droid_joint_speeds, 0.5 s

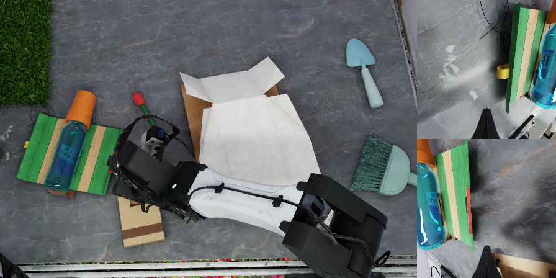R joints 62 111 68 -12 -2 76, 216 121 37, 25 53 -81, -15 -81 -57, 0. L joints 31 117 81 -77 25 48, 281 388 39, -10 -55 -83, -18 -81 56, 0. Camera 0 -2 850, 36 -6 -93, -2 -100 5

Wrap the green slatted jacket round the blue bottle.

[0.02, 0.11, -0.05, 0.20, 0.04, 0.04, 1.00, -0.04, 0.06, -0.12, 0.13, 0.08, -0.01, 1.00]
